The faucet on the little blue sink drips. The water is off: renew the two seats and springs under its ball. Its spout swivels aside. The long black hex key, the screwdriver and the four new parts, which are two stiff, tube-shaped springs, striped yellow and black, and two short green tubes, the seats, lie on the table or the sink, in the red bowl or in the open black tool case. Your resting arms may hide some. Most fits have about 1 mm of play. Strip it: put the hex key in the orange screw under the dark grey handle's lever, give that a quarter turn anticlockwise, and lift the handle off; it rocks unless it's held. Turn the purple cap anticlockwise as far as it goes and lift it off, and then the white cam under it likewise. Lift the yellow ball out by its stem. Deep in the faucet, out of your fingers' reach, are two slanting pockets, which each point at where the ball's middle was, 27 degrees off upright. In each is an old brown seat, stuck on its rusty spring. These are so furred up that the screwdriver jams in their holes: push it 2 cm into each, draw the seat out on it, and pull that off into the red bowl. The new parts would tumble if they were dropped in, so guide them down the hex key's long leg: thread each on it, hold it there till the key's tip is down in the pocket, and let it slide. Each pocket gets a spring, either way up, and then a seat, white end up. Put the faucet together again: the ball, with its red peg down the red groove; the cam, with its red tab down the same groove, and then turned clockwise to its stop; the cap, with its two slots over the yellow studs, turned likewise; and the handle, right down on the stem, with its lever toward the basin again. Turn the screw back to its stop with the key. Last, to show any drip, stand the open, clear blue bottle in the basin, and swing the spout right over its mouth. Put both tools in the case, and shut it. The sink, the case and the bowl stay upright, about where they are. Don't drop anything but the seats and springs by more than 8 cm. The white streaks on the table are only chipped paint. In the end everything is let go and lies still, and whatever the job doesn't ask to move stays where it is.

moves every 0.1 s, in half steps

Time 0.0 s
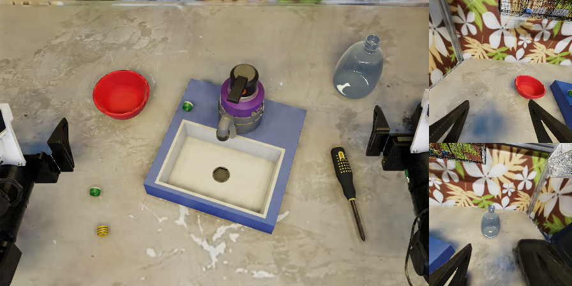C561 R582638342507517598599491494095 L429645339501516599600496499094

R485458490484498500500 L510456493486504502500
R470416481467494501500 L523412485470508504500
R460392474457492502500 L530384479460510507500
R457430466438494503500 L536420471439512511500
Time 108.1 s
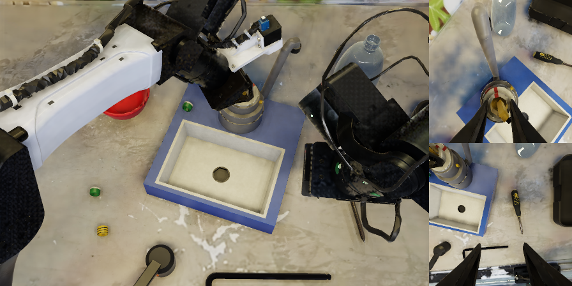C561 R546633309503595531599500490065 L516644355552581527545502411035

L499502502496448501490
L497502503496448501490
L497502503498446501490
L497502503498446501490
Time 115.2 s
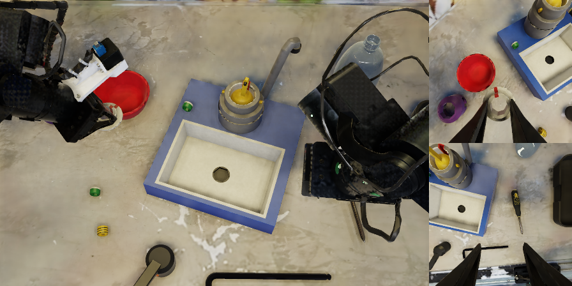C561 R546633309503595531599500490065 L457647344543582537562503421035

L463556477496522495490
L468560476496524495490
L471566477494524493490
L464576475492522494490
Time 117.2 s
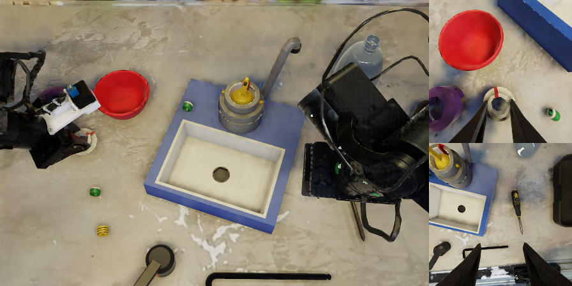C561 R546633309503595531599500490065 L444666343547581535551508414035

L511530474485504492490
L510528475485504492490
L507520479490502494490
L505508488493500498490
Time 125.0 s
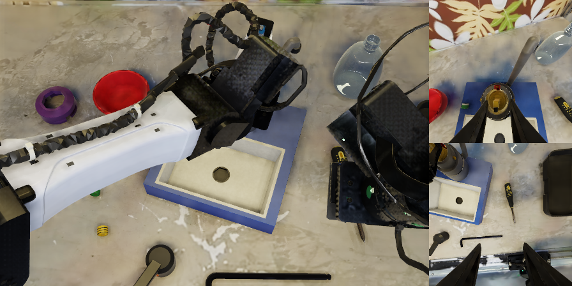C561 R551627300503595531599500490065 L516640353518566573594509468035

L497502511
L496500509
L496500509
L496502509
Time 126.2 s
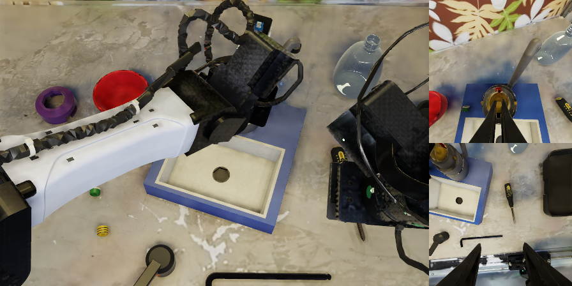C561 R551627300503595531599500490065 L516640354519567572594509467008

L500500500499498498493
L500500500500498500493
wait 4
L496496499496498495493
L492490500491498490493
L490486501487498485493
L489486499487498485493
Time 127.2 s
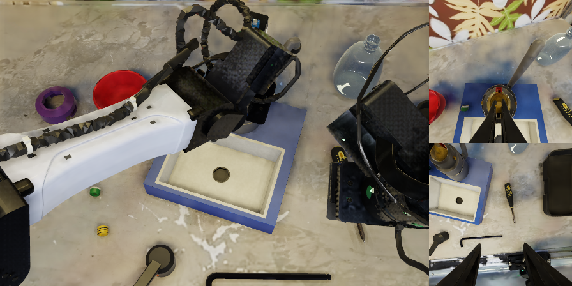C561 R551627300503595531599500490065 L515640355520568570595505468008

L491480498490500488493
L493474496494500493493
L493472496496500495493
L495466497
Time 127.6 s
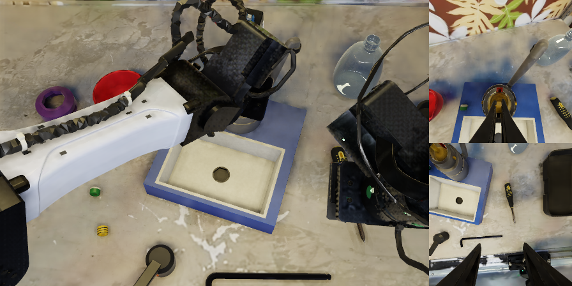C561 R551627300503595531599500490065 L515640355522570568595502468008

L498464499
L500460500501502498493
L500460500
L498468501
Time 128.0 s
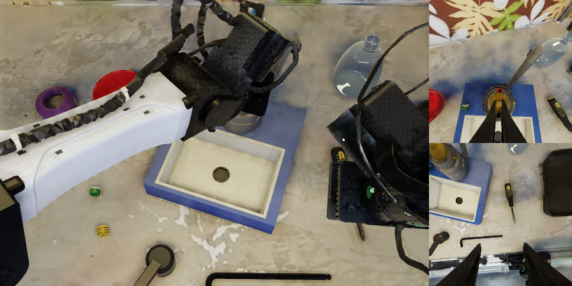C561 R551627300503595531599500490065 L515637355522570568595501468008

L498474501
L498480499
L498482499
L498480499
L498480499
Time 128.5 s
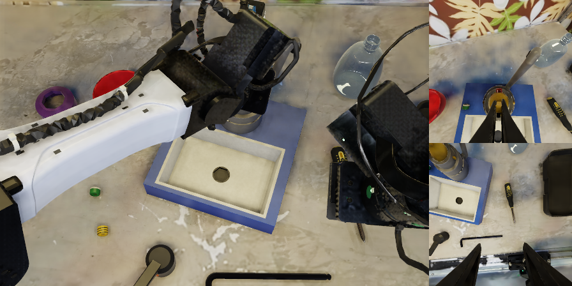C561 R551627300503595531599500490065 L515636355522570568595501468008

L498482499
L498482501
L500480500
L500482500
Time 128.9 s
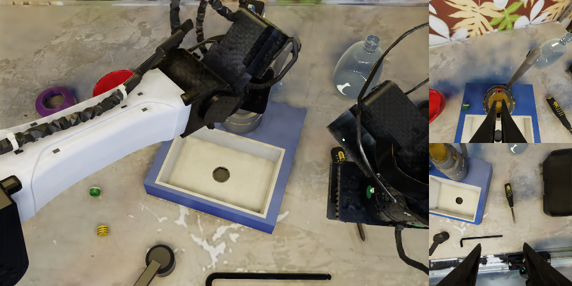C561 R551627300503595531599500490065 L515636355522570568595501468008

L500482500
L499486498
L499488498
L500492500
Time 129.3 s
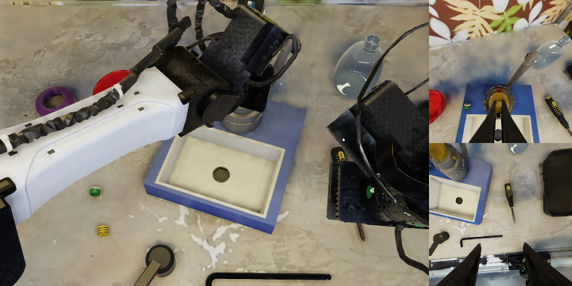C561 R551627300503595531599500490065 L515634355523569568595500468008

hold
hold
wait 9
L500474500
L500444500
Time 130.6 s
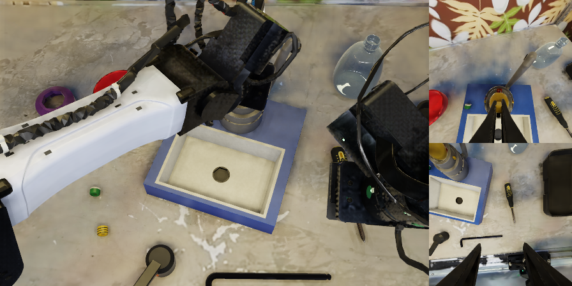C561 R551627300503595531599500490065 L515632355523569569595500468008

L493440498501498502493
L483456492499494502493
L448496477493482506493
L419510469493470506493
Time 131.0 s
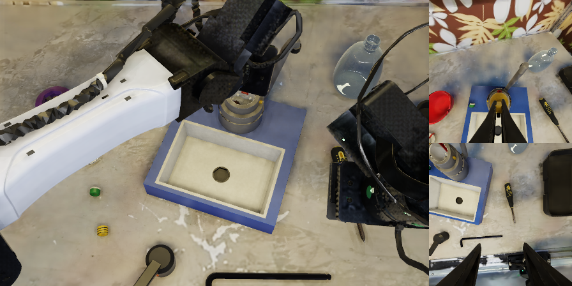C561 R551627300503595531599500490065 L514625355522568570595500470008

L413506470497466503493
L405504472499460502493
L402506475501456502493
L406514476499458502493
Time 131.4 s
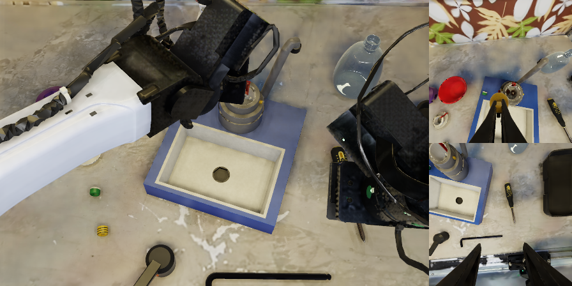C561 R551627300503595531599500490065 L501624350511569572599500485008

L401520473497456503493
L399520474499454502493
L403522473497456503493
L401526471499456502493
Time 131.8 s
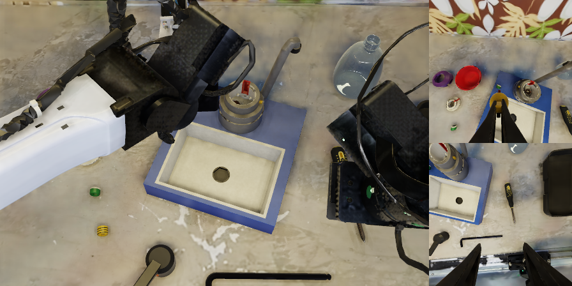C561 R551627300503595531599500490065 L489626346498569572600499503008

L400532470499454504493
L402536469497456505493
L402540469497456505493
L400544468499456504493
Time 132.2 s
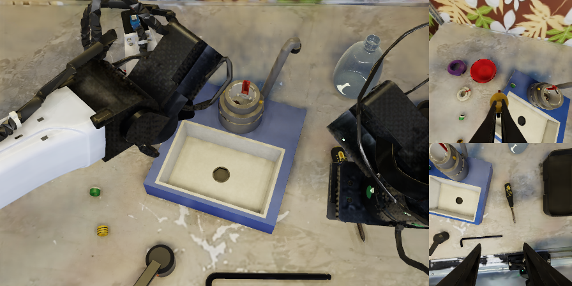C561 R551627300503595531599500490065 L477630343485570570598499522008

L399548466500458506493
L399550466500458506493
L402548467500456506493
L406546468500458506493
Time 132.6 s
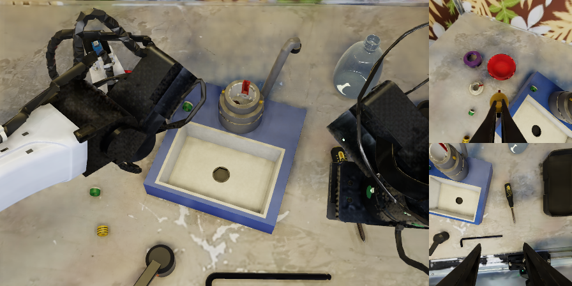C561 R551627300503595531599500490065 L465637338473571565592499539008

L427534475500468506493
L435530474500472508493
L439528475500474508493
L441528473500476508493
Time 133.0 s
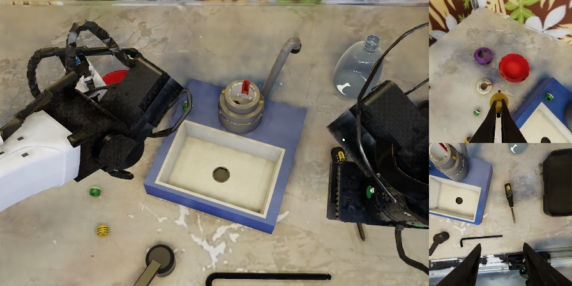C561 R551627300503595531599500490065 L458641336466571562587498549008

L444526476498478509493
L450520478500480508493
L455516481500484508493
L457518481499484511493
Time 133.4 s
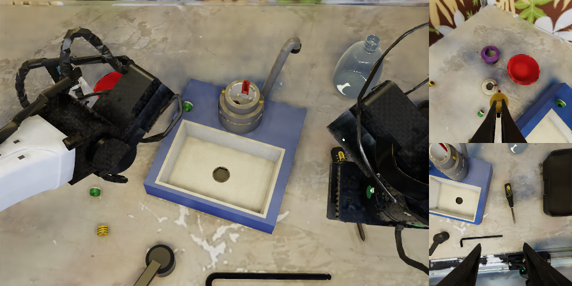C561 R551627300503595531599500490065 L454644335462571560583498555008

L460516482499486511493
L462516482499486511493
L461520480497486511493
L466516481499488511493
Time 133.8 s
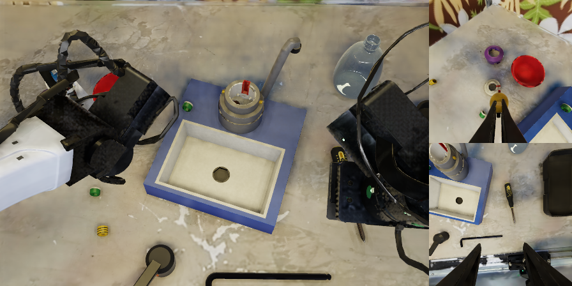C561 R551627300503595531599500490065 L452645334460571558581498558008

L469512484499490511493
L473512485497492511493
L473508487499494511493
L475508486499494511493
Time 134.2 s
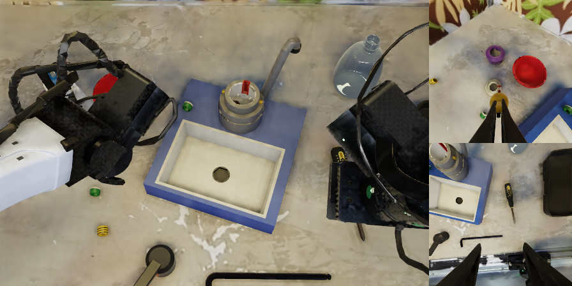C561 R551627300503595531599500490065 L451645334459571558581498559008

L475508486497494511493
L478506487498494509493
L483504490498496507493
L489506491497498505493
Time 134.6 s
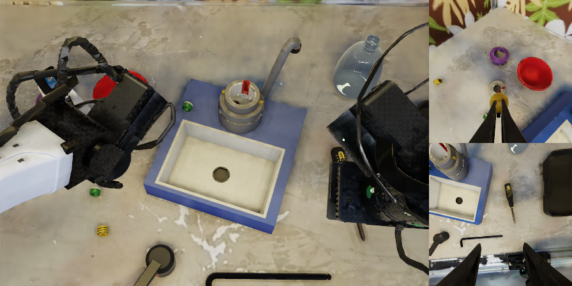C561 R551627300503595531599500490065 L448646332456569557579501561008

L494502493
hold
hold
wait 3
L493508510
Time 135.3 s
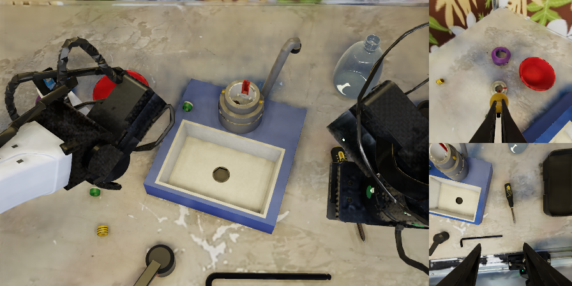C561 R551627300503595531599500490065 L448646332455569557579501561008

L481514522
L475518530
L481518534
L495518533499506498493
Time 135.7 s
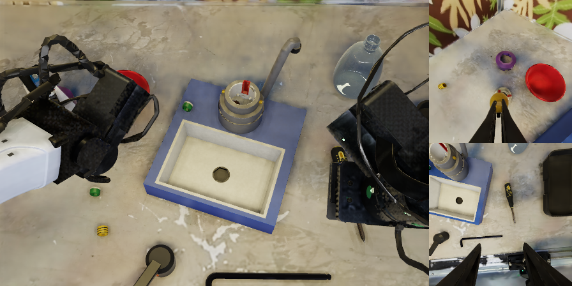C561 R551627300503595531599500490065 L442647335452568555577502564008

L503524526498508499493
L510530522497508497493
L511536518495508497493
L512532513495508497493
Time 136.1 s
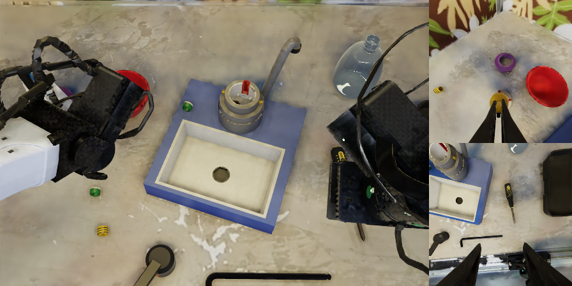C561 R551627300503595531599500490065 L441649337452568556577502563008

L511530511497506497493
L513530511497506497493
L513534511497506497493
L513530511497506497493
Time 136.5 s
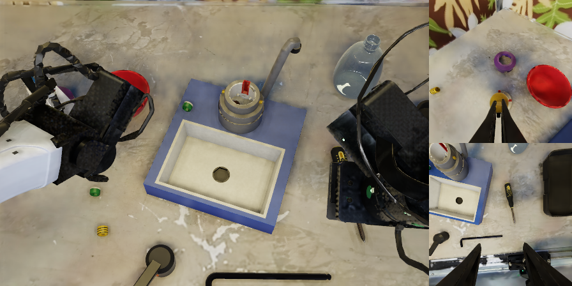C561 R551627300503595531599500490065 L441651337453568557578502563008

L513524509497506497493
L513518509497506497493
L513518509495504497493
L511518509495504497493
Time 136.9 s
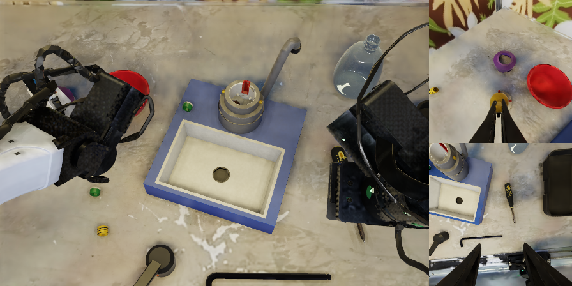C561 R551627300503595531599500490065 L441652337453568557578502563008

L510518507495504497493
L510512507497504497493
L510506506
L507504504
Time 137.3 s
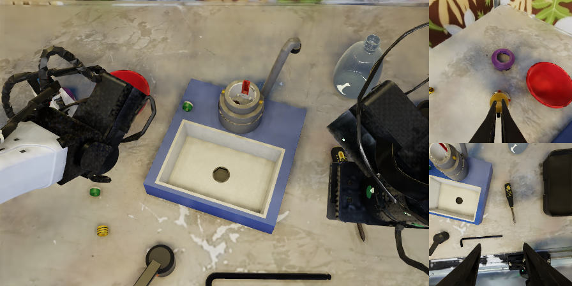C561 R551627300503595531599500490065 L442653338454569557579501562008

L505502503
hold
hold
hold
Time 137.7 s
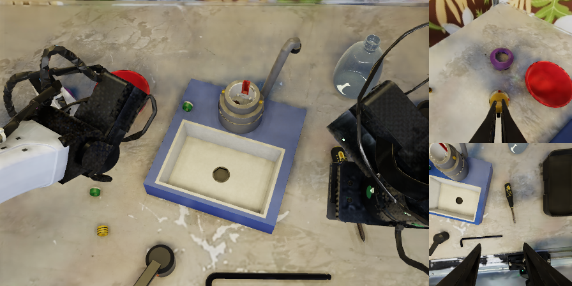C561 R551627300503595531599500490065 L442654338455569557579501561008

hold
R508520521488496501482 L499500498500500500527
R516538543477494500482 L499498498500500500527
R519548555471492500490 L498498499500500500521
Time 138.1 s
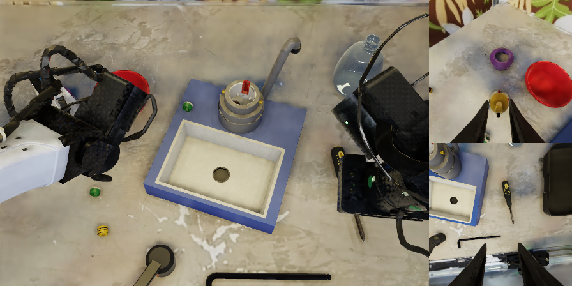C561 R554631303505597523599498488048 L442654338455569556579502561033

R511550561469484502500
R503546563471478506500
R503540562475478507500
R504544561472478506500 L510484485
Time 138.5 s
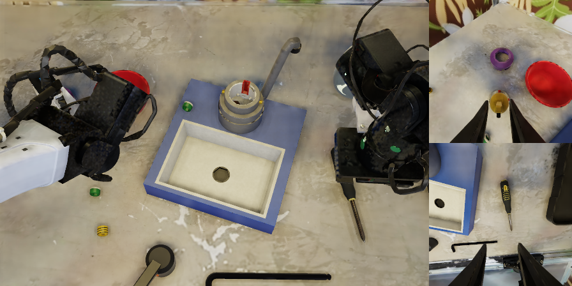C561 R556639313504600506600496493048 L442654338455569556579502561033

R508548560470478504500 L523468471
R511544555470480504500 L530458467
R516548552466482503500 L529454469
R516544543466482503500 L517460472
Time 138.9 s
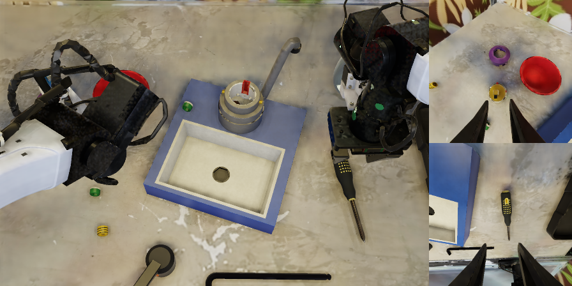C561 R558647324504600491600496500048 L447650335457570556580502560033

R515542539466484503500 L508470475
R513530517474486503500 L503476481
R511526503478488502500 L501480487
R509522495480490501500 L498482494506498500500
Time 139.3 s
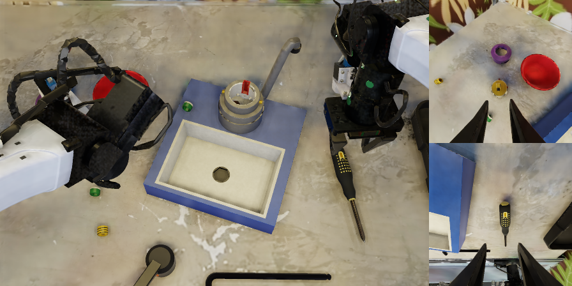C561 R560653330504598481600497506048 L447648332456571555580503561033

R509526502482492501500 L499484496506498500500
R511528501482494503500 L499484498506498500500
R512524497484496502500 L499488498506498500500
R509518495486496502500 L500492500
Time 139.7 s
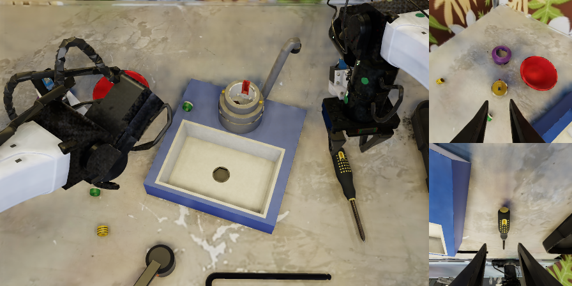C561 R561657332505597476600497509048 L447646332455570556579501561033

R507516496486496502500
R507518496486498502500
R509520495486498502500
R508514492486498502500
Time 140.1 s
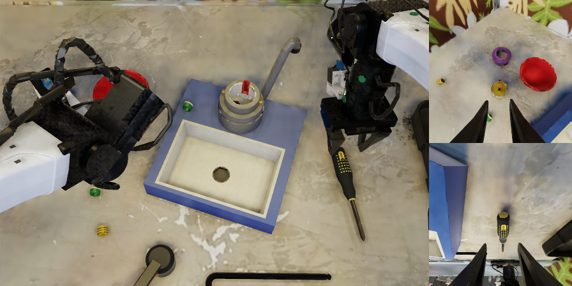C561 R561659333505596473599498510048 L447646332455569556579501562033

R506508490488498501500
R505504488490498501500
R505502488490500501500
R505504486490500501500
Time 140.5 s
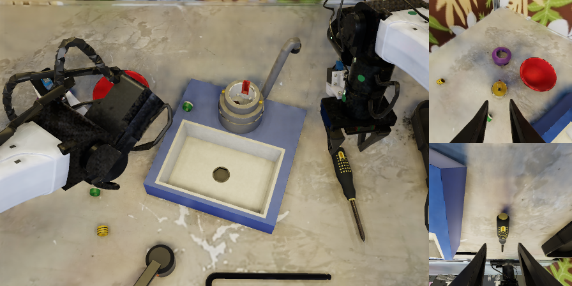C561 R561659333505596473599498510048 L447646332455569556579501562033

R505504486490500501500
R505504488492500502500
R504502491
R503500495
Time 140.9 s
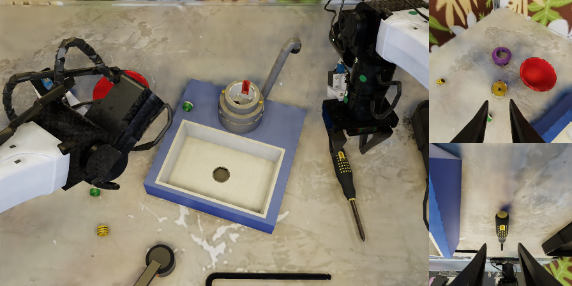C561 R562660332504595469599499510048 L447646332455569556579501562033

hold
hold
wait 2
R501522496
R501536496500498500500
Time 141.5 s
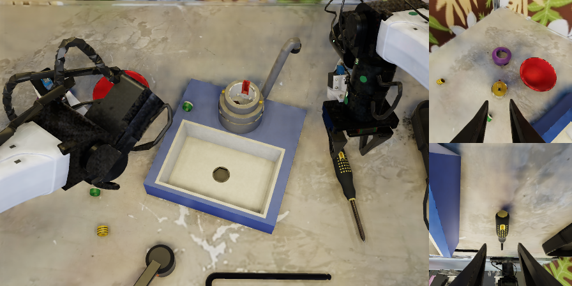C561 R562661331504595468599499511048 L447646332455569556579501562033

R501540496
R499538504
R498536507506498500500
R500536506
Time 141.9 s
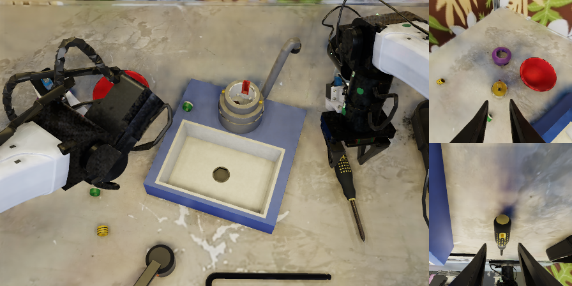C561 R562666329504594467599499511048 L447646332455569556579501562033

R500528506
R498524507
R496524507
R497526503
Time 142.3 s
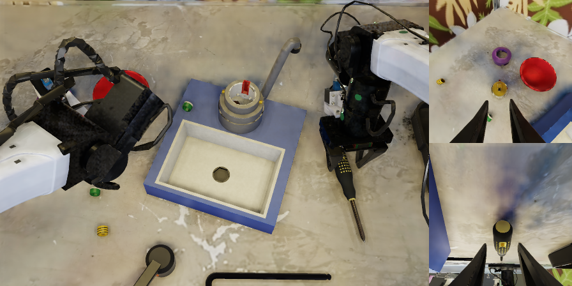C561 R562669329504595468599499511048 L447646332455569556579501562033

R496526501
R496524501
R495518504
R495512505
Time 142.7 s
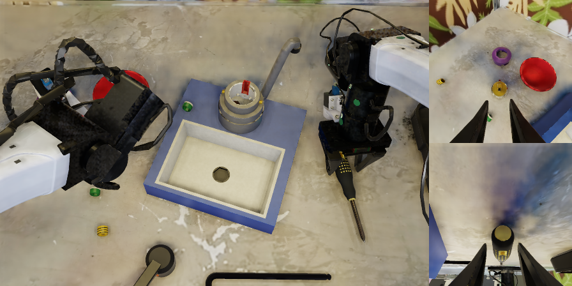C561 R562671329504595468599499511048 L447646332455569556579501562033

R495510505
R497508505
R497508503
R497508503
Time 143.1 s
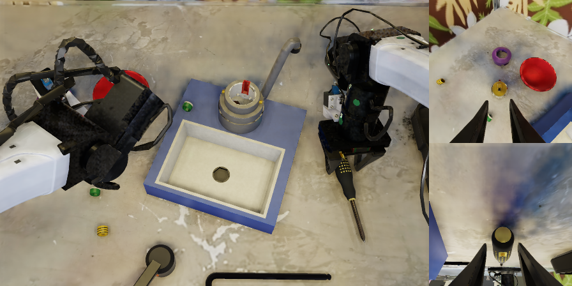C561 R562671329504595469599499511048 L447646332455569556579501562033

R499508502
R498506501
R498502501
hold
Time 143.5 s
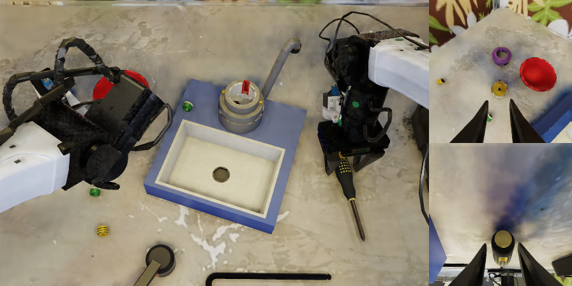C561 R562672329504595469599499512048 L447646332455569556579501562033

hold
hold
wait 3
R500498500500498500460
R501498502500498500460
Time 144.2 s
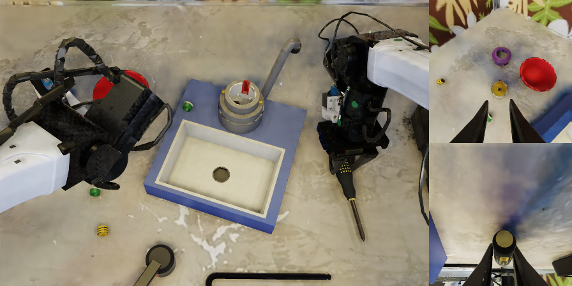C561 R562672329504595469599499512028 L447646332455569556579501562033

R500498500500498500471
R500498500500500500473
R500498500500500500473
R501498502500500500473
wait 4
R500468500 L508498498502510501500
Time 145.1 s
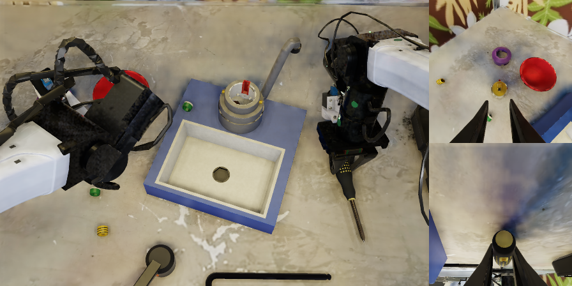C561 R562672329504595469599499512027 L447646332455569556579501561033

R500438500 L513496496506520500500
R499414498 L520494497508530500500
R502424493 L520492505508524498500
R496416493512508499490 L528488511510532497500
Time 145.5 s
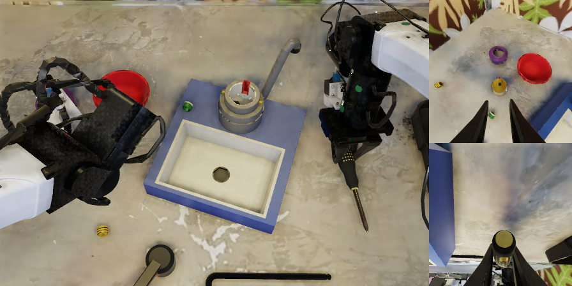C561 R562664331504595470599499511027 L448645330462568563585500552033

R489408497525518499490 L534490511512540499500
R481406507539524499490 L535490507514548498500
R477412515546530500490 L537482513518550497500
R478430519548534499490 L542476517520552497500
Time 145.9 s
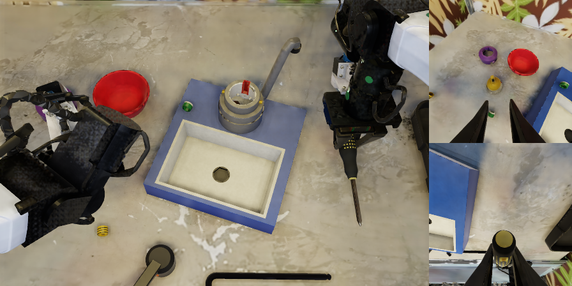C561 R558651332502599485600498502027 L451645329476565572594497533033

R479444522548536499490 L546476516522554496500
R479450529549536499490 L548476516522556496500
R481444534552536500490 L548474516521556494500
R480440539554538502490 L548470518521556494500
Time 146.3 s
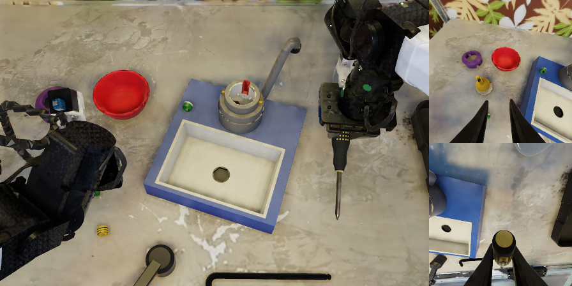C561 R554644333502600504599498487027 L456645328497561580600494508033

R482436540556538501490 L548470516523556494500
R482436540556540501490 L550470515523556494500
R482434540559540502490 L552468515523556494500
R485432542559540502490 L555464520525558493500
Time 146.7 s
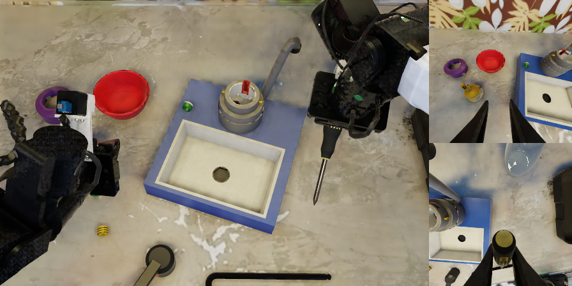C561 R550637335505597524596502472027 L461644329519556581598492483033

R487428543561540502490 L558464521525558493500
R487426543561540504490 L558464523527560493500
R489424542561542504490 L562464522527560493500
R491422542563542503490 L562468522527560493500
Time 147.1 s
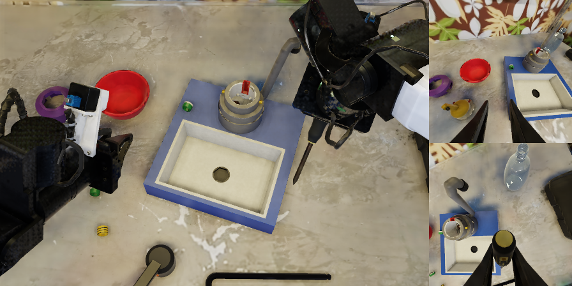C561 R546630338511589543591508460028 L467642332540550577591492458033

R491418542563542503490 L562466520527562493500
R493416541566542505490 L560462521527562493500
R494414539566544505490 L560456521529562492500
R494410539566544507490 L562444522533562491500
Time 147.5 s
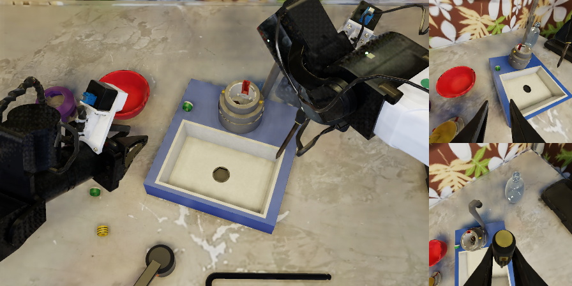C561 R542623341520578560585516450028 L474643333559546566577493436033

R496406538566544507490 L563440524534562488500
R494404539568544506490 L558442521534560488500
R491406542568544506490 L555448520534560488500
R484430540564540505490 L553450519533560491500
